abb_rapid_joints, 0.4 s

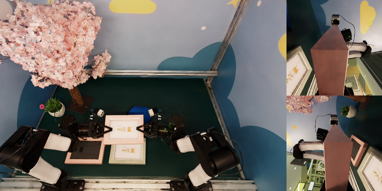R joints 21 90 20 66 -66 73, 231 -55 169, 7 100 -2, 23 -4 -97, 19. L joints -12 91 18 72 77 -76, 226 91 164, 2 -100 -2, -22 -2 97, 18. Camera -130 -75 868, 64 0 -77, 1 -100 0
T_ROB_R: MoveAbsJ [20.7,89.7,20.2,65.9,-65.6,73.5], vmax, fine, tool0;
T_ROB_R: g_MoveTo 19.2;
T_ROB_L: MoveAbsJ [-11.8,90.8,18.3,72.2,77.0,-76.3], vmax, fine, tool0;
T_ROB_L: g_MoveTo 18.4;

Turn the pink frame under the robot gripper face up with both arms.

T_ROB_R: MoveAbsJ [20.4,89.5,20.5,67.1,-69.7,89.6], vmax, fine, tool0;
T_ROB_R: g_MoveTo 55.9;
T_ROB_L: MoveAbsJ [-12.1,89.8,18.0,75.8,78.2,-94.7], vmax, fine, tool0;
T_ROB_L: g_MoveTo 0.0;
